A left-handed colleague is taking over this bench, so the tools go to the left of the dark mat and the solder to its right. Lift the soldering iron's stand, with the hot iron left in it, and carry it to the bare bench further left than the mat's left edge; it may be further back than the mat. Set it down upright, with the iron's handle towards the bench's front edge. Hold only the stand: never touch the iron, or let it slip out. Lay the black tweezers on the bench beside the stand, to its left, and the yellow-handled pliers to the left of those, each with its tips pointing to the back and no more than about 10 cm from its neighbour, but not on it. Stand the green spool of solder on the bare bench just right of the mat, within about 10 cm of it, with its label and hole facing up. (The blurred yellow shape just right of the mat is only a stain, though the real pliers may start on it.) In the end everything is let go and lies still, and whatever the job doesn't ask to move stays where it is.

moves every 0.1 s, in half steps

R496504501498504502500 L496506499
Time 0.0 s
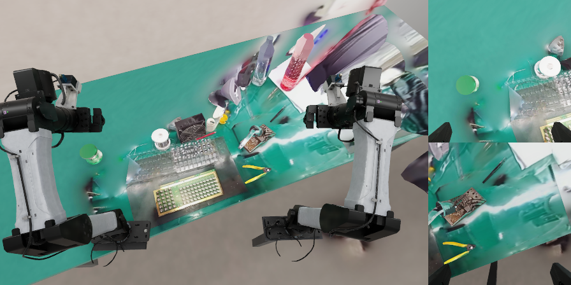C562 R587650350499589546600501501095 L408646343497586551600501504095

R489508505498508502500 L492512499
R476518511491518505500 L480532499496500499500
R465530518487528506500 L468542498496500499500
R457542522483540510500 L456554496496500499500
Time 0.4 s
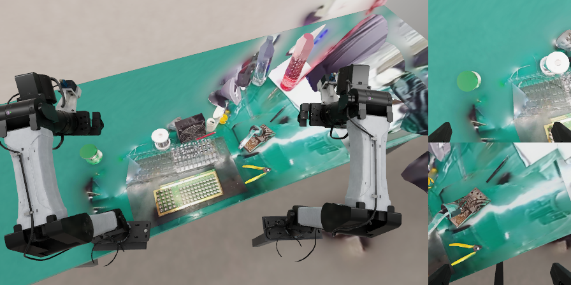C562 R582652352499590543600503496095 L404653342496588546600501506095

R452548524481550509500 L454560498496502497500
R452550526480558511494 L451564501498504498500
R452550526481562509494 L453564504498504498500
R454548526481564509494 L453566508498506500500
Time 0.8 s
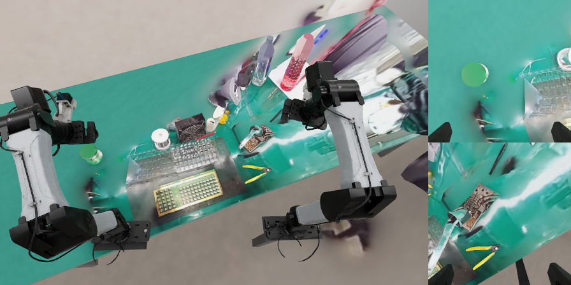C562 R572661357502595532596507474090 L395665340496591541600500509095

R452540526481564509500 L450568509498506500500
R452534524483564510500 L448570509498506500500
R453534520481564509500 L446572509496504497500
R451538516479562509495 L448572509496504497500
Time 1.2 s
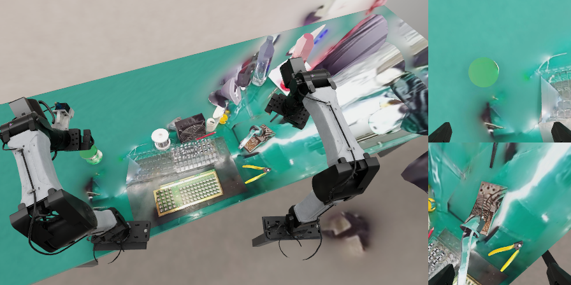C562 R562668362503598522585509448087 L387677340496593536600500510095

R449540515479562507495 L448572509496504497500
R448542513477560507495 L454576510498504498495
R444542511477560509500 L460576515498504500495
R446542509476558511500 L473570521
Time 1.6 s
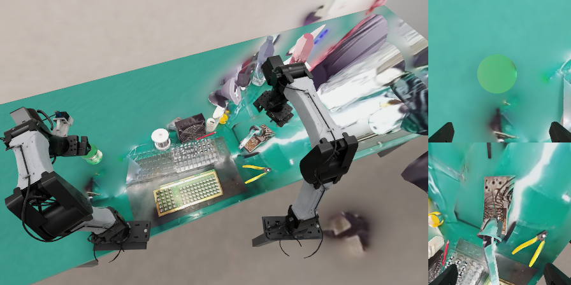C562 R553676368503599512568507427082 L380690340498595532599499510091

R449544507476554511500 L482564526
R460546501479544509500 L489544523
R467550493481536506500 L491528519
R480544487486524502500 L494512513
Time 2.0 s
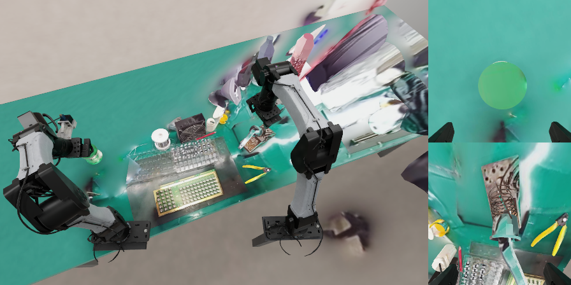C562 R547683371500600504551504414082 L378697342497594533600500510091

R487538488490514501500 L499508508
R496530485490508499500 L504508503
R498520488492504499500 L506508501
R500514488492502499500 L506508499
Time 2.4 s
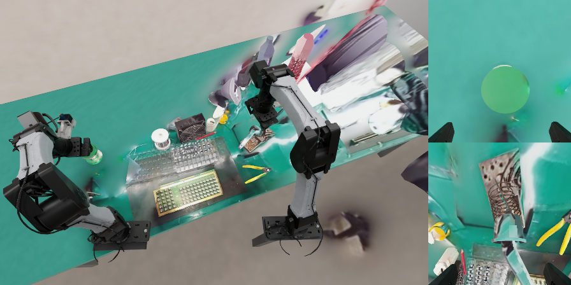C562 R546686371499600504547504412082 L377697343496594534600501510091

R500512486490502499500 L506508499
R500510484490500497500 L504508499
R502510482490500497500 L506508499
R502510482490500497500 L506508497
R502510482490500497500 L506508499
R502510482490500497500 L506508497
R502510482490500497500 L506508499
R502510482490500497500 L506508497
R502510484490500497500 L506508497
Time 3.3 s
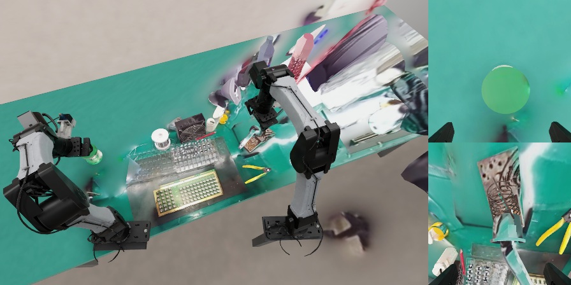C562 R546686370499600502547502412082 L377697343496594534600501510091

R502508488492500497500 L506508497
R501504494 L506508499
L506508499
L506506499
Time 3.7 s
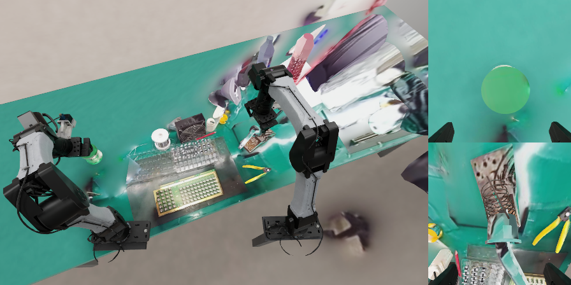C562 R546687369500600500547500412082 L377697343496594534600501510091

L506506499
L506506499
L506506499
L505506497
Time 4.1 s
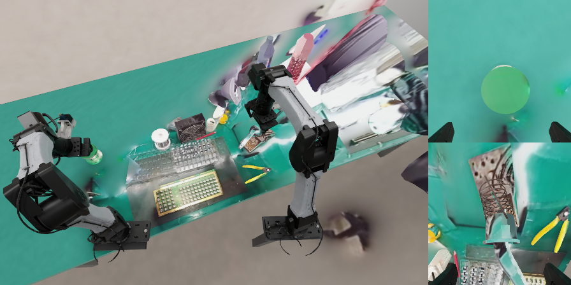C562 R546687369500600499547499412082 L377697343496594534600501510091

R500496502 L505506497
R499496504 L504506499
R500496502 L506504499
R500496502 L506504501
R500496502 L506504499
R502504502 L506510503
R502512502 L505518505
R506534503 L504538513
R508554503 L506552519
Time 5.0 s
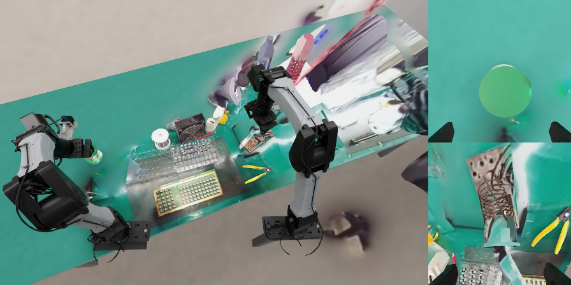C562 R546691368501600497547497412082 L377701343497594533600500509091

R507544505 L506542519
R506534513508498503500 L501534520
R506528517512498504500 L497526522
R507532511510498503500 L497528520
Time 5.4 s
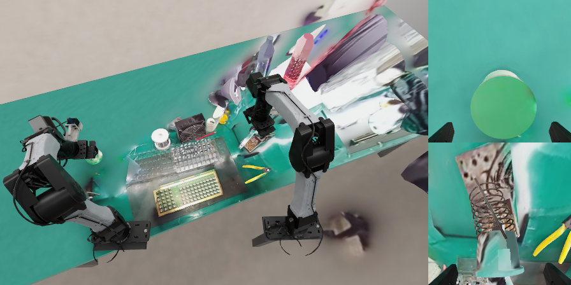C562 R546698367501600496547496412082 L378707345498594533600500508091

R505526511508498503500 L502530516
R504512513510498503500 L500522514
R504506513510498503500 L500516512
R507510509508498503500 L499514510
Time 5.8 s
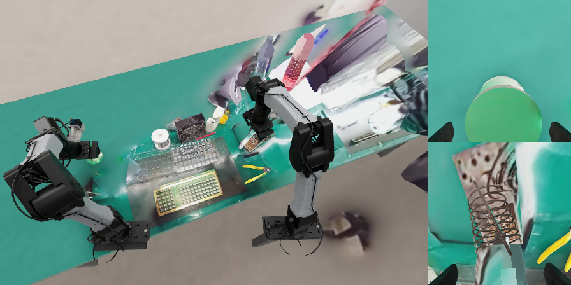C562 R546702368501600497547497412082 L377710347498594534600500508091

R507510507506498503500 L501516508
R507512507506500503500 L503518508
R507508507506500503500 L503516506
R507506505 L501510506
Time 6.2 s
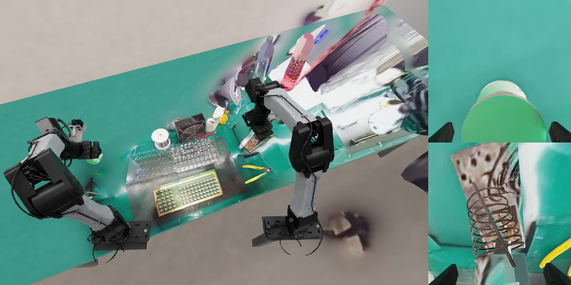C562 R546704368501600498547498412082 L377712348498594534600500508091

R507504505 L501508504
R507502505 L502506502
R508500503 L502504502
R508498503504500501460 L504504501498498498460
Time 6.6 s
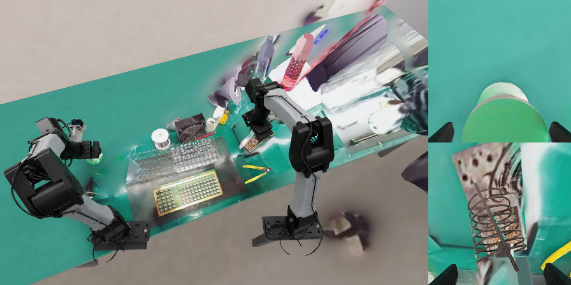C562 R546705369500600498547498412073 L377713348497594534600500508082

R508498503504500501460 L504504501498498498460
R508498501504500501460 L504504501498498498460
R507498505504500503460 L502504500498498498460
R507498505504500503460 L502504500498498498460
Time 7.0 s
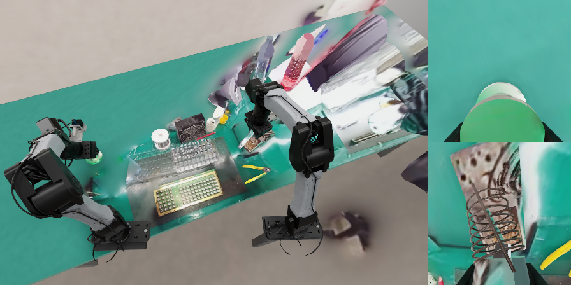C562 R546705368501600498548498412046 L377713349498594534600500508066

R507498505504500503460 L502504500498498498460
R507498505 L502504500
R507498505 L502504500
R508498503 L502504500
R507498505 L502504500
R505498505 L502504500
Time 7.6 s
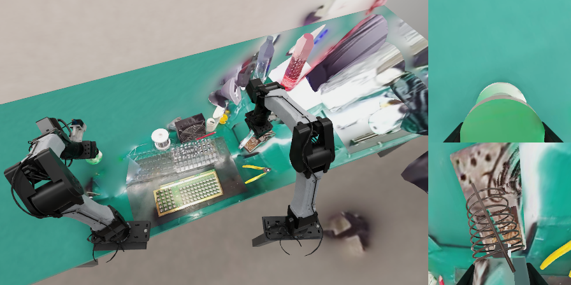C562 R546705368500600498548498412045 L377713349498594534600499508066

R505498505 L502504500
R505498505 L502504498
R505498505 L502504498
R505498505 L502504498
R505498505 L502504498
R505498505 L502504498
R505498505 L502504498
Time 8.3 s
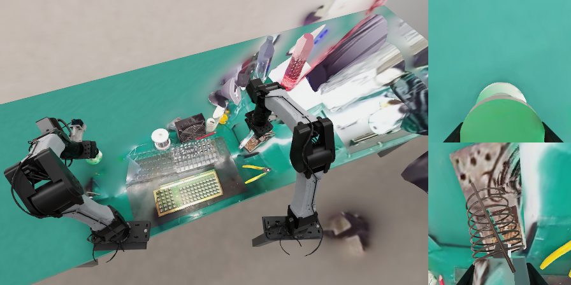C562 R546705368499600498548499412045 L377713349498594534600499509066

R505496505 L502496498
R505492505 L504488499
R503486505 L508466497
R503478505503498496490 L513442496
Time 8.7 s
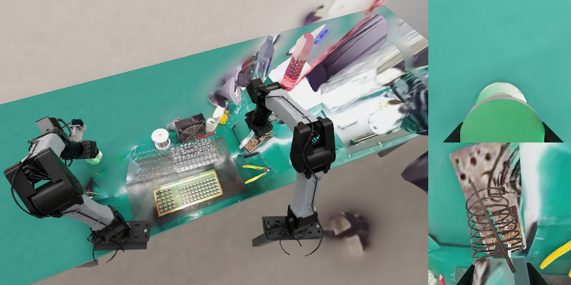C562 R546705368499600498548499412045 L378712348499594533600498509066

R503470505505494497490 L529418494505498491490
R501462504505488497490 L542396500512494487490
R496456501505480497490 L566382507526490475490
R488452498504472499490 L589374516535486466490
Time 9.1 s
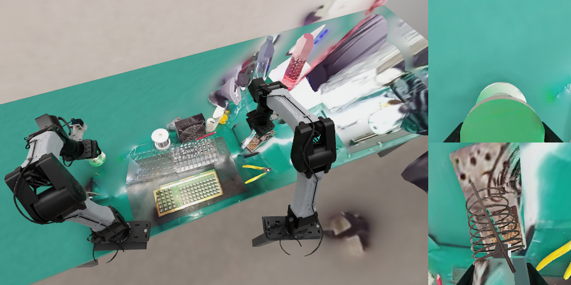C562 R548704368499600498552499415045 L385705345506595530598489514066

R484454498504462499490 L606380518542484455490
R480458495504456499490 L621388516543482447490
R477460493504450499490 L628398511542480441490
R475462493504446499490 L634404506541480439490
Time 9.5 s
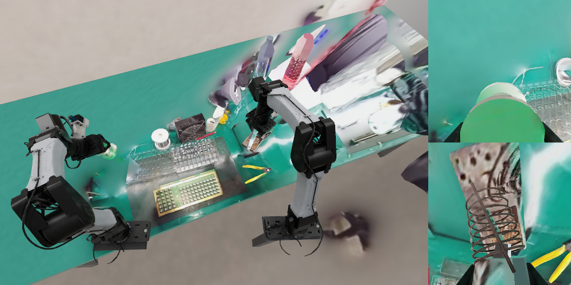C562 R547703368499600497567499426045 L401694345521587545592466521066

R471462492504444499490 L634402508541480437490
R469460492506442499490 L632398512543480435490
R471460494506442499490 L625392519547482436490
R471462494506442499490 L620390522549482438490
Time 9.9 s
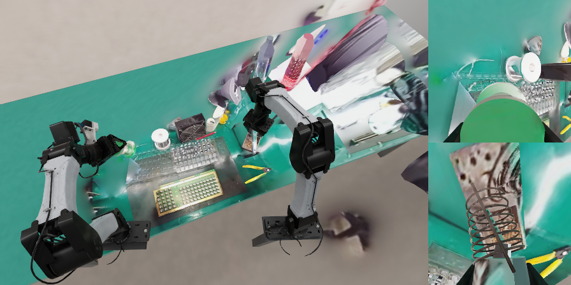C562 R545702367499600496584499445045 L421687342537574556576441528066

R473460494508444499490 L612392523545490439490
R471460494508444499490 L604392524543498439490
R473464494508446501490 L590398524538510441490
R473466494508448501490 L584402521536518442490
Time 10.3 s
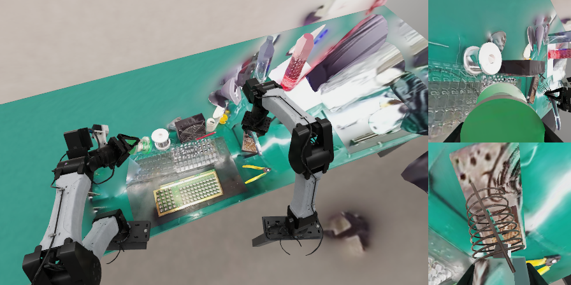C562 R543702366500600496595499468045 L435682342552558563555421528066

R475470495508456501490 L582402517536526444490
R475474495508462501490 L585400512538532447490
R476478495508472501490 L588398506540536447490
R478482495508480501490 L586398504540538447490
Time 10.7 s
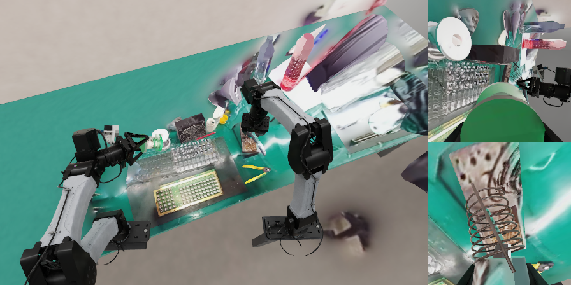C562 R542703365500600496599500483045 L446679343569542559535409524066

R482482496508486499490 L587398500540538447490
R482478498508492499490 L585394497541538447490
R482474500508494501490 L577392494543536449490
R480472499508494501490 L570388493545534452490
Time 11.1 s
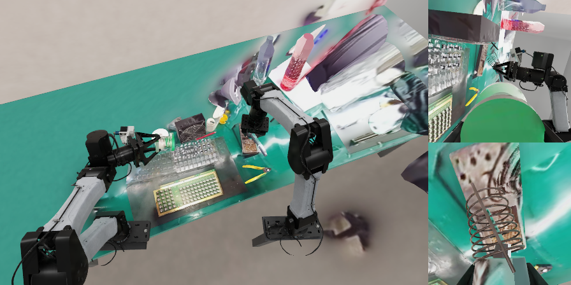C562 R542704365500600496599499486045 L458677343583523551513404523066

R480472499508496501490 L553388493548528462490
R482472498506496501490 L540390491548524472490
R482472498506496501490 L524394489551518483490
R482472498506496501490 L514406490548512490490
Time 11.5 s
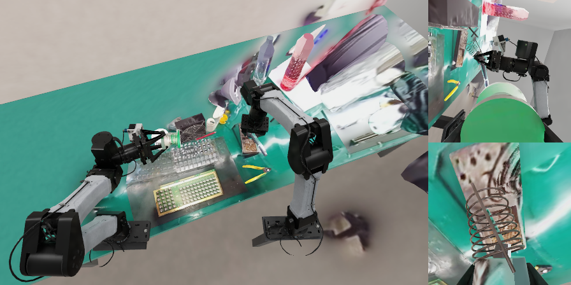C562 R542704365500600496599499486045 L464672343589509545501402519066

R482472498506496501490 L508422487543510496490
R482472498506496501490 L506434487539508497490
R484472498506498501490 L506440489536506499490
R488472500506498501490 L504440488536506499490
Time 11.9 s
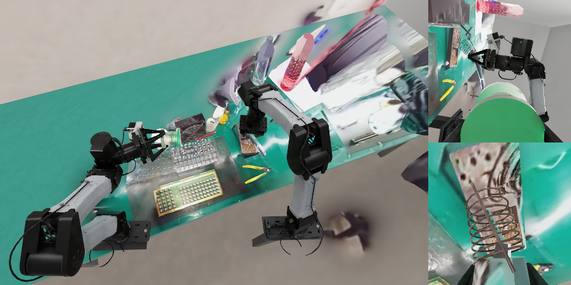C562 R541704364501600496599499488045 L464670343589507545499402517066

R493474505508500501490 L503442490536506501490
R497478508506502501490 L503442490536506501490
R499480506506502501490 L503442490536506501490
R497482506506502503490 L503444490536504501490
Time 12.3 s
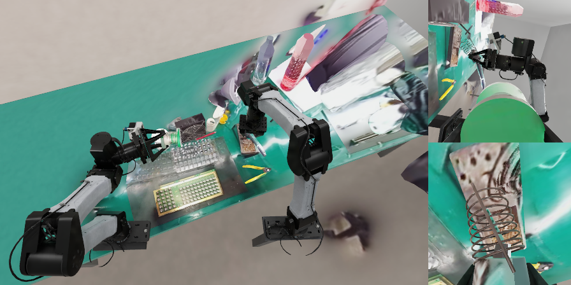C562 R540703364501600497599499489045 L464670343589507544499402517066

R497484506506502503490 L503442492536504501490
R497482506506502503490 L503442492536504501490
R497484506 L503444492536504501490
R497486506 L503442492536504501490
R497486506 L503442492536504501490
R497486506 L503442492536504501490
R497486506 L503442492536504501490
R497486506 L503442492536504501490
R497486506 L503444492536504501490
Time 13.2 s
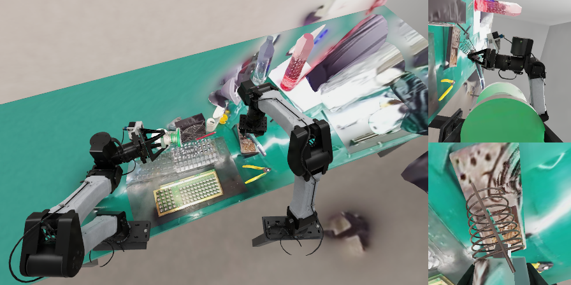C562 R540702364500600498599500489045 L464668342590505544499401512066

R497486506 L503450492532504500490
R497490506 L503462496524502501490
R497494506 L500474500518502500490
R497496504 L500476502516500500490
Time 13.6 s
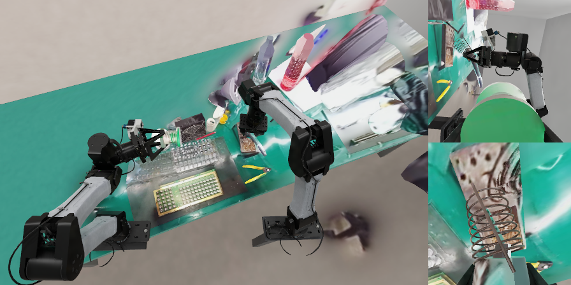C562 R540701364500600499599500489045 L465666341591502542499400508066

R497496504 L499478504516500500490
R497496504 L497480504514498500490
R497496504 L497480506514498502490
R497496504 L497482506512498502490
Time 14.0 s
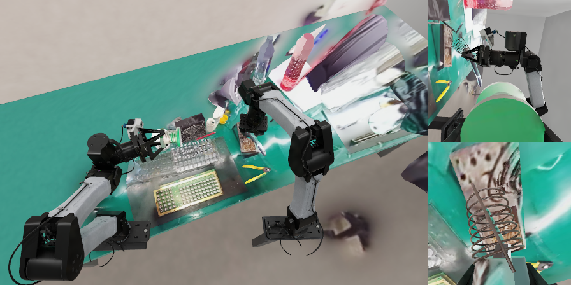C562 R540701365500600499599500489045 L465665341591502542499400506066

R497496504 L497482506512498502490
R499498504 L497484506510498501490
L497484506510498501490
L497484506510498501490
